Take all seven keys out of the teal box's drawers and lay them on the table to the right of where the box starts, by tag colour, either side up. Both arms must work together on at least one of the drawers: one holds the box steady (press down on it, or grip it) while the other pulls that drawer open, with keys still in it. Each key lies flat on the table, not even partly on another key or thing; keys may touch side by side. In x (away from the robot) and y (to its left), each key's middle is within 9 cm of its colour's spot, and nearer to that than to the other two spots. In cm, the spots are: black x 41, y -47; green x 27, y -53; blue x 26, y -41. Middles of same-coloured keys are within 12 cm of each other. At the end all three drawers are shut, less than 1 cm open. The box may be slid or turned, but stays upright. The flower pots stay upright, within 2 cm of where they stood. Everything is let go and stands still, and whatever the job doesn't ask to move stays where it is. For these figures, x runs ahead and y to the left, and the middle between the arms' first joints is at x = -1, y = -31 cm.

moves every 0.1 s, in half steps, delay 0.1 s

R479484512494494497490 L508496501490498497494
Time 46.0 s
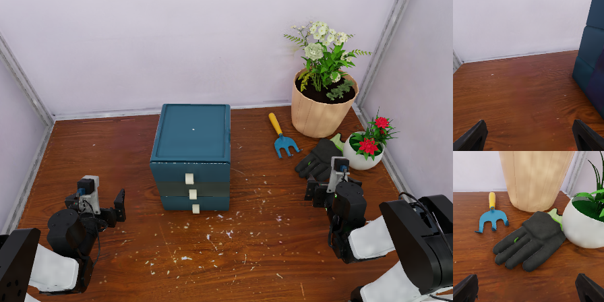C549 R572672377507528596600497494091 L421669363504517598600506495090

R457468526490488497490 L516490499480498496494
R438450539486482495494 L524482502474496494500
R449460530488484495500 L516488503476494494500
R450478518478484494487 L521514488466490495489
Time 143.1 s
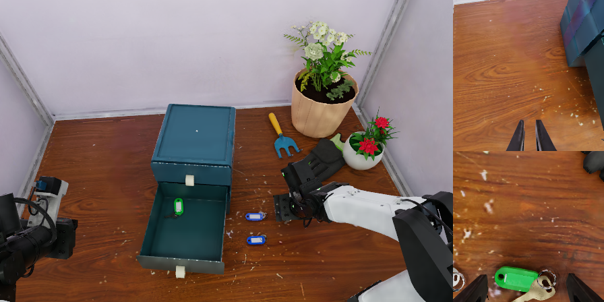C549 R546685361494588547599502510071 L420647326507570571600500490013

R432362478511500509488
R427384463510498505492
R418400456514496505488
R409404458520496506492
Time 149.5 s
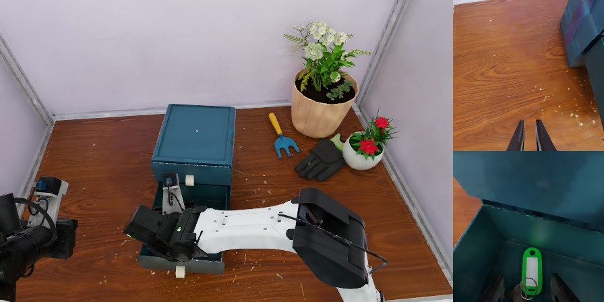C549 R469667349485558580598501518043 L420647326507570571600500490013

R505522511
R507522509
R509520507497498494500
R507520507496498496500
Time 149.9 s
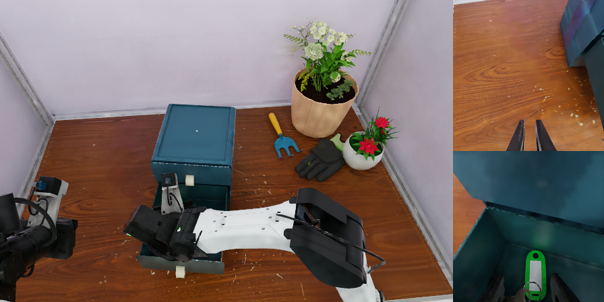C549 R468667350484557580598501519043 L420647326507570571600500490013

R510520505496498496500
R510520505
R508518505
R506514505
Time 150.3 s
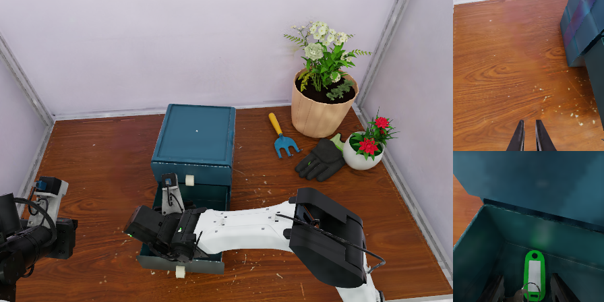C549 R469668350484557580598500520043 L420647326507570571600500490013

R506514505
R506514505
R506514505
R506514505
R506514505
R506514505
R506514505
R504512500
R502510498
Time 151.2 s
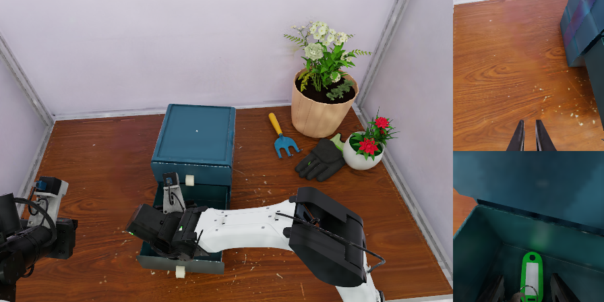C549 R469669350484558580598500519043 L420647326507570571600500490013

R500506498
R500506498
R500506498
R500506498
R500504498
R500506498
R500504498
R500504498
R500504498
R500506498
R500512502
R500520504
R500526500
R501530494
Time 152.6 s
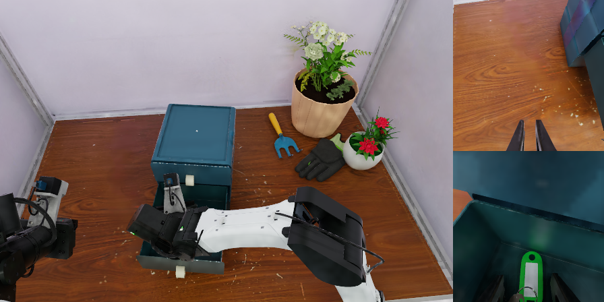C549 R469670351484558580598500520043 L420647326507570571600500490013

R501522494
R503522492
R503522492496500496460
R503522492497500494460
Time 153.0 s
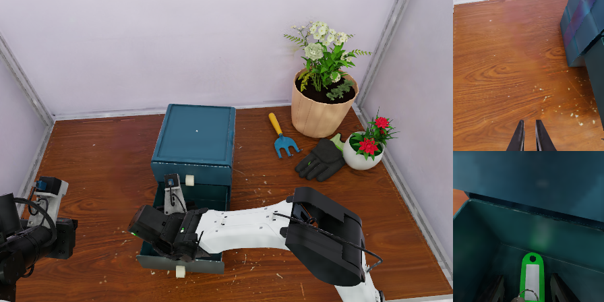C549 R469670351484557581598501519035 L420647326507570571600500490013

R503524492497498494475
R503526490495498493479
R503526490495498493479
R503526490495498493479
R505504488495496493490
R505482488495494493490
R510460479493486493490
R515438471490480495490
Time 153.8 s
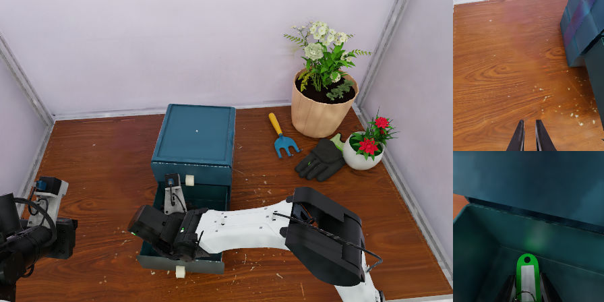C549 R469670351484556581598501519022 L420647326507570571600500490013

R533412465488470497490
R547388464490464503490
R567386472491458505490
R580396481491456507490
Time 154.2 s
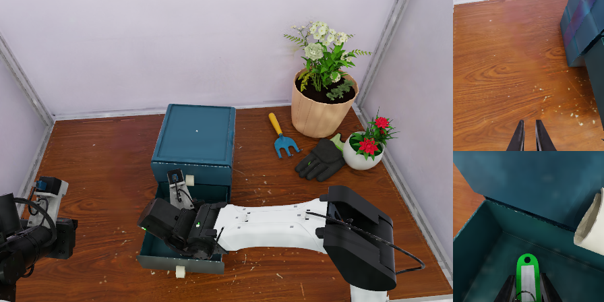C549 R473663347477562575595499530022 L420647326507570571600500490013

R557432489496468504490
R523460490498478502490
R495480489500484502490
R493490489498490500490
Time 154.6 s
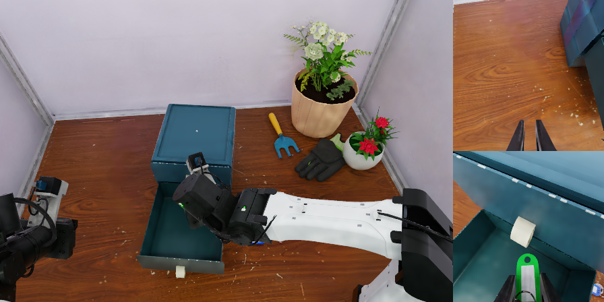C549 R484651346465564569590503544022 L420647326507570571600500490013

R495488491500494502490
R497486494
R496484496
R496484496
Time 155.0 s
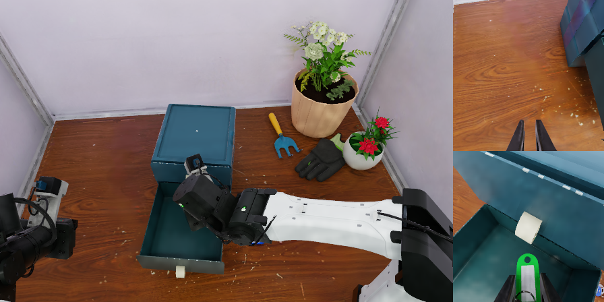C549 R484652345464565567589502546022 L420647326507570571600500490013

R496484496
R496484496
R496484498
R498484498
R498484498
R526476498502490504490
R554468501502482504490
R576460501501476506490
R581460511501472508490
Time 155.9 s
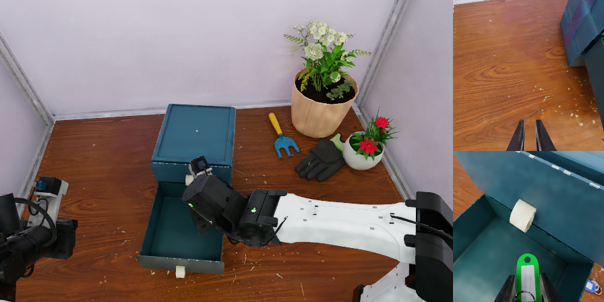C549 R489652344461566564586502551022 L420647326507570571600500490013

R575472511501466506490
R568490508500462502490
R562506506500460502490
R560514505500456504490
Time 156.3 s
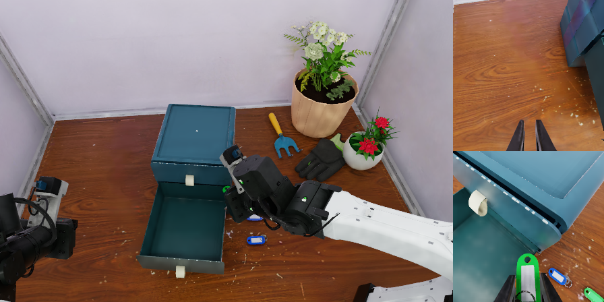C549 R505649348453566559580504559022 L420647326507570571600500490013

R556518503501456506490
R552522501503458508490
R545524494505456511490
R543524494507458513490
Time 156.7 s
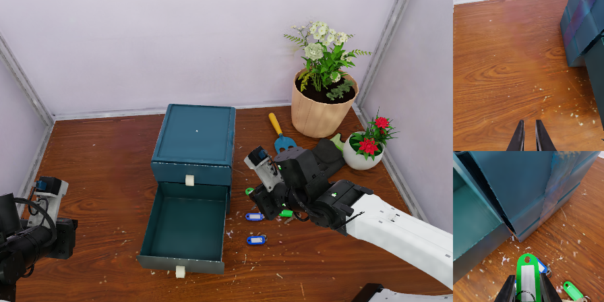C549 R517654350448568551573505568022 L420647326507570571600500490013

R541528492509460513490
R539528490511462513490
R537530485511464513490
R538532483513466511490
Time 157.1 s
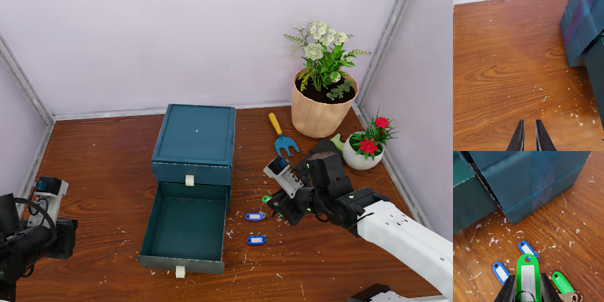C549 R530664350440568542563508577022 L420647326507570571600500490013

R538536483515468511490
R538540481513470511490
R536546479513472511490
R536548477513472509490
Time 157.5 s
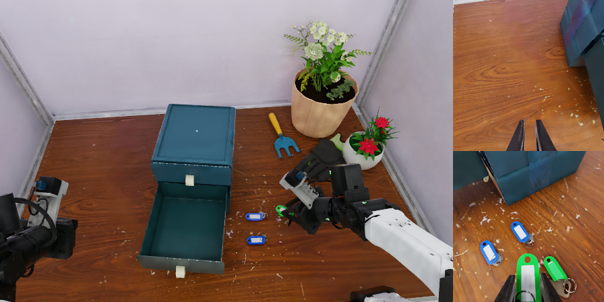C549 R538672349435566538557508582022 L420647326507570571600500490013

R532546477515472509490
R518526484513476509490
R509520485515478509490
R507516487513482509490
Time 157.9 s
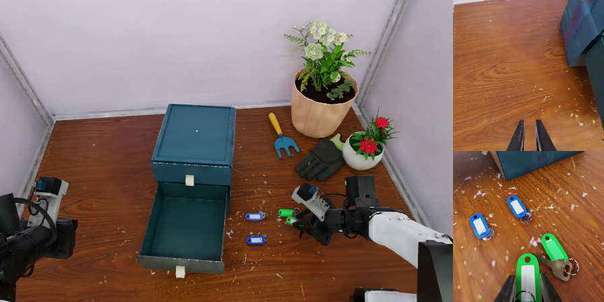C549 R546682346431564534549507587022 L420647326507570571600500490013

R509522485511486509490
R509520485507486509490
R501508488507488509490
R499506492507490509490
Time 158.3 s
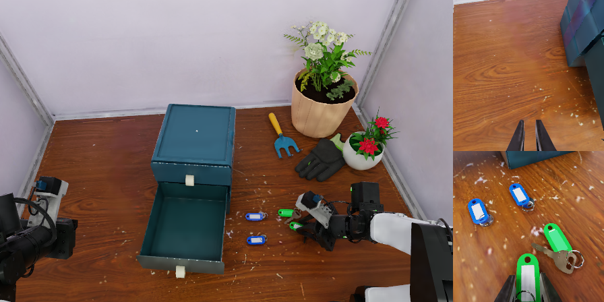C549 R549687344429563533545504589022 L420647326507570571600500490013

R495504491507490509490
R495510489505490511490
R495510489505492511490
R495510491505492511490
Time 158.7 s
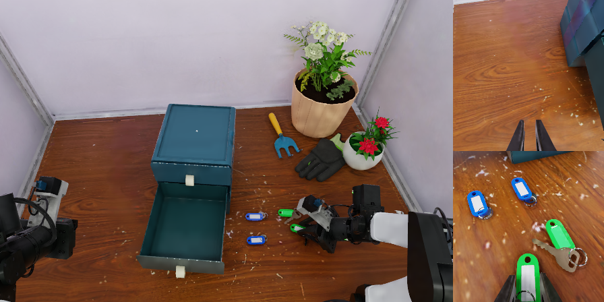C549 R550689344428562532542501591022 L420647326507570571600500490013

R497508492505492511490
R497504494503494510490
R497504492499496506516
R497502492498498504516
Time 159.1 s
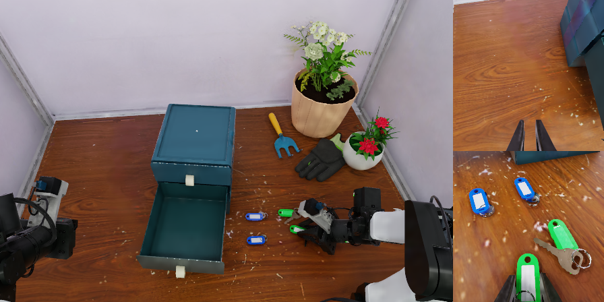C549 R550690344425558532539499592022 L420647326507570571600500490013

R497504492496500504514
R497502492
R497504490496500504500
R497504490494500503500
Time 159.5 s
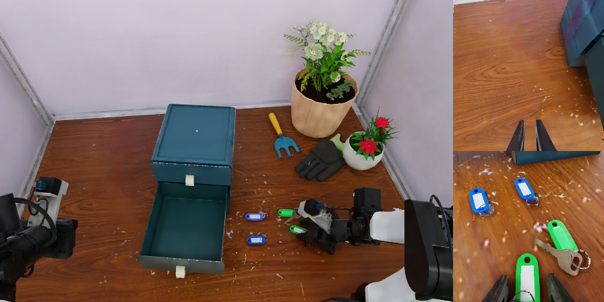C549 R550690344425558532538498592037 L420647326507570571600500490013

R497502490494500503500
R499502490494500503500
R499502490494500503500
R497502490494500503500
R497502490494500503500
R497502490493500505500
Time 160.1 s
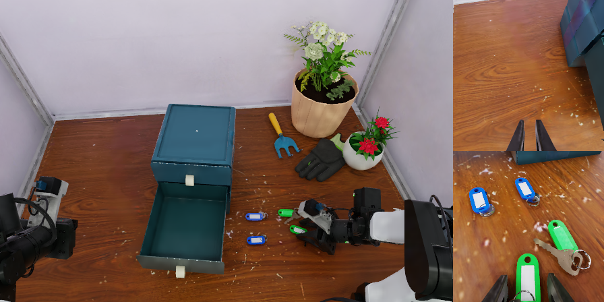C549 R550690344425558532538498593037 L420647326507570571600500490013

R499502490493500505500
R497502492494500503500
R497502492494500503500
R497500492493500505500
R499500492493502505500
R499500492493500505500
R497500492493500505500
R493474493488506499500 L525506486498508502500
R486448497482510494500 L551514470494516503500
R484422501479514490500 L572520456492524503500
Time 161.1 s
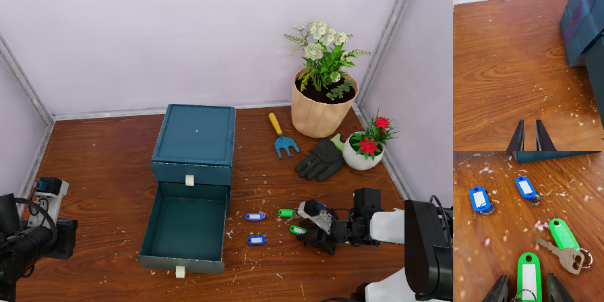C549 R550689343426559532538498592037 L421647325508570570599501487013

R488436501479514492500 L552520461492514501500
R482450494469518491500 L542526458490506501500
R473460488463520491500 L544530456490504501500
R462444495465520489500 L559532449490510499500
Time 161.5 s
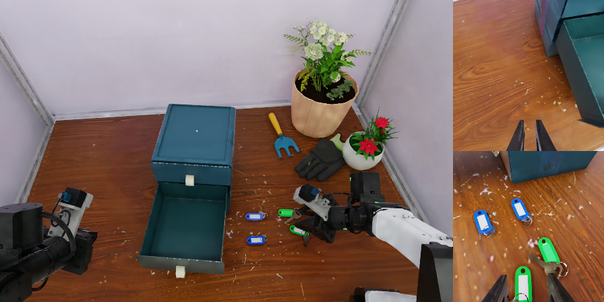C549 R546678346431565532541499591037 L433649319519572566596501472013

R476450502475520490500 L536526461492502499500
R478450502477524490500 L527526468494494497500
R476452498475526488500 L531528469498494498500
R466436499477526486500 L550532462500502496500
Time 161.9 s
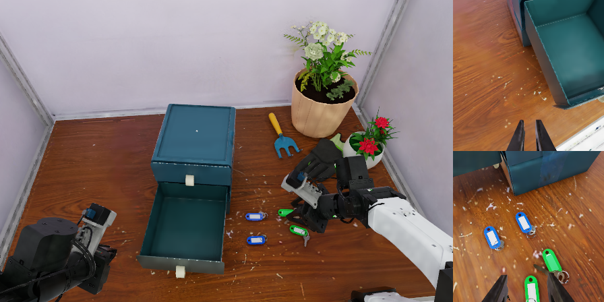C549 R540670346437572530546504589037 L444653312528575560591499459013

R478442504483524488500 L530522477500494496500
R484444499485526489500 L527520488505488494500
R485446491485528487500 L535524495509492495500
R477432486487528487500 L560534485509504495500
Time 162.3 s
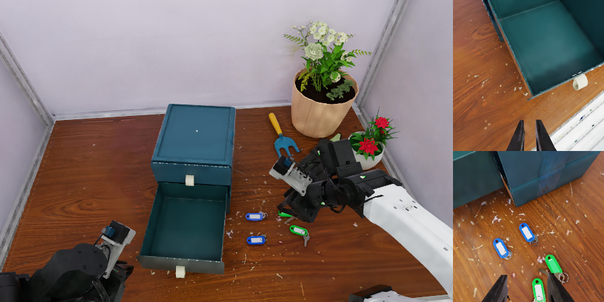C549 R534660347444577530553505585037 L453657305535575556587497450013

R485440493491526491500 L547522496509500493500
R489440487493530491500 L542508522517492491500
R490440477491532489500 L538500544525488490500
R481424470495532489500 L544504550529490493500
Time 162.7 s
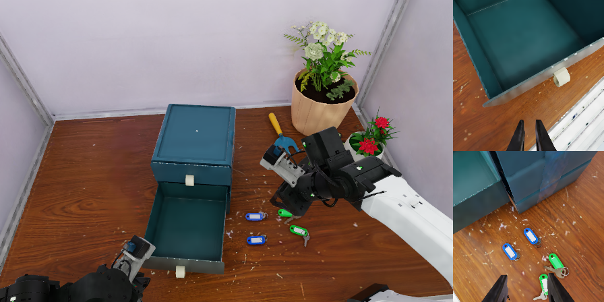C549 R529651346451581533560504580037 L460663303538574555583498445013

R485414468499536492500 L536498570529484491500
R493418467501538494500 L528488587531480489500
R499426464499540494500 L519478602531474487500
R508452477498534496500 L518476606531476487500
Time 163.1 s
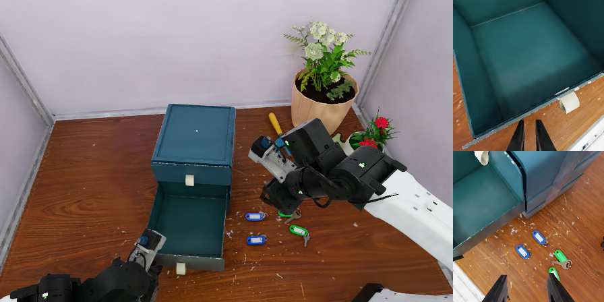C549 R523639341456582537566502575037 L464666310535569563587501450013

R517474491498526496500 L518476606533476489500
R520498502496520496500 L519476604533478489500
R516500503498514498500 L519472602533478487500
R510496505500510500500 L518468606533476485500
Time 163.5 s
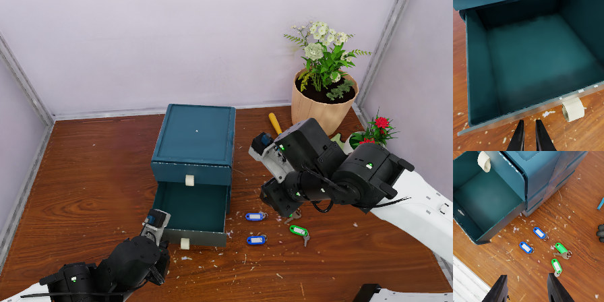C549 R523634337461583541574500568037 L466667326527561574593504464013

R506494505500508500500 L517464604535474485500
R506494503500506500500 L514464606535474485500
R506494503 L512460608538472483500
R504492504 L510454605536474483500
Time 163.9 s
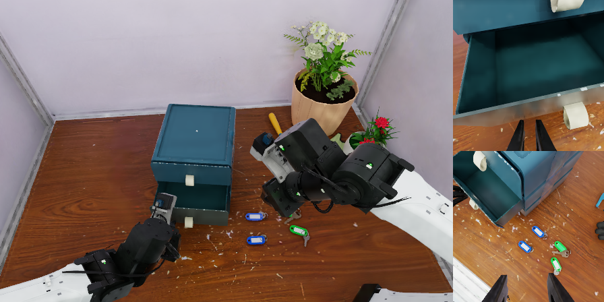C549 R524634337463583542575500566037 L468669340518554582597505475013

R504492504 L513450598535476485500
R504492504 L514444590533480485500
R504492504 L514446584531482487500
R504492504 L511450579529484489500
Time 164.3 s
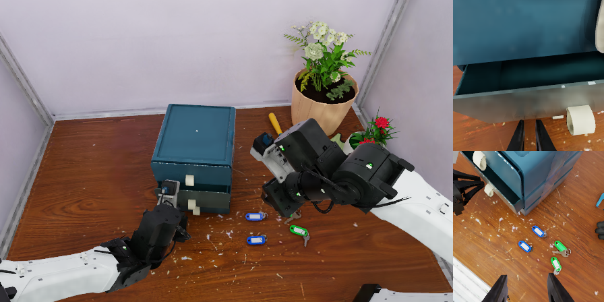C549 R524634337463583542575500566037 L468671351512548587599505484013

R504492504 L509452559525488490500
R502492504 L507454539521492490500
R502492504 L503454494517494491500
R502492504 L501452462515494491500
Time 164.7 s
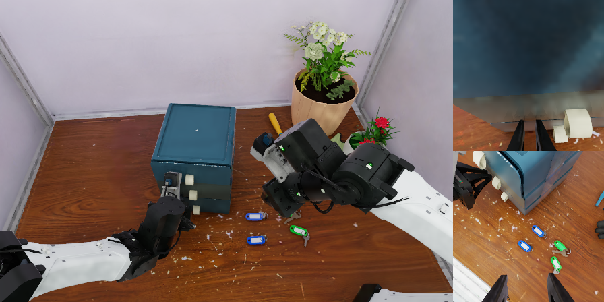C549 R524634337463583542575500566037 L469670358509543590599504488013

R502492504 L499454446515494491500
R500492502 L507444444509494495519
R500492502 L512442455500490498519
R500492502 L517438463494490501510
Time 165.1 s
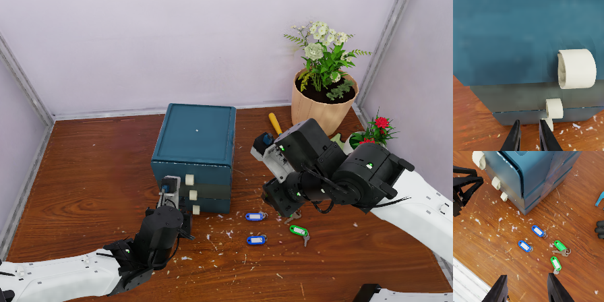C549 R524634337463583542575500566037 L472663351511537592599501487026

R502492504 L512446479496490500500
R502492504 L505454486496490502521
R500494504 L501466490496490504521
R500494502 L509460491496492504512
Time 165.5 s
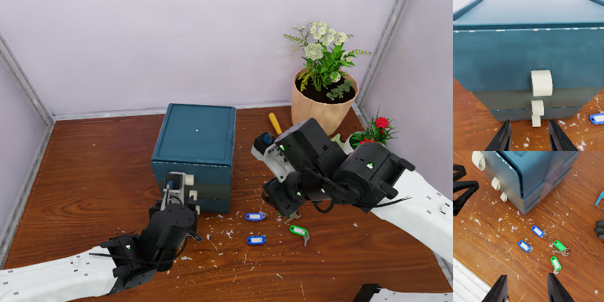C549 R524634337463583542576500566037 L476655348510540591599501488045

R500494502 L511456493498492500500
R500494502 L507464495498492502500
R500494502 L503474494498494502500
R500494502 L502478496500494502500
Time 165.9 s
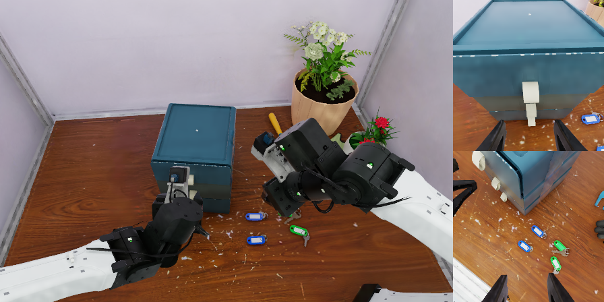C549 R524634337463583542576500566037 L478650347509542590599501489051

R500494502 L504480496
R500494502 L506476497500494502500
R500496502 L508474499
R502496502 L506476499
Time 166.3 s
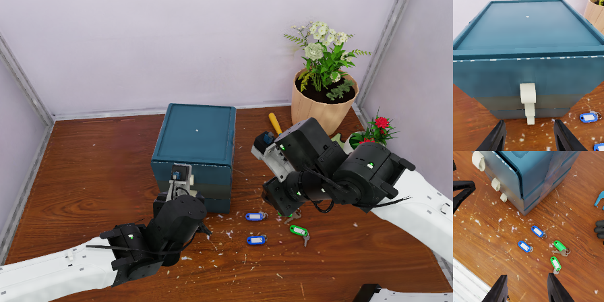C549 R524633337463583542576500565037 L479648346509543590599502490051

R502496502 L502484498
R500496502 L498490498
L498490500
R500496502 L500486500
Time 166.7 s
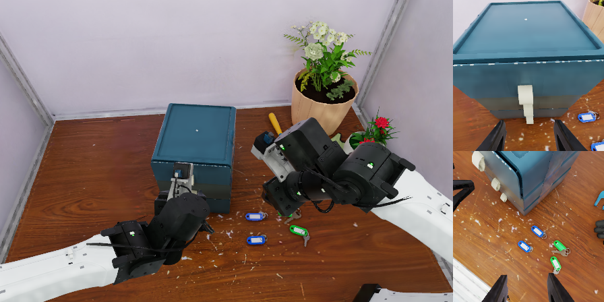C549 R524633337463583542576500565037 L480647346508544589599502490051

R500496502 L500486500504496498500
R500496502 L500486500504496498500
R500496502 L500486500504496498500
R502496502 L500486500504496498500
R500496502 L500486500504496498500
L500486500504496498500
L500486502
L500488502
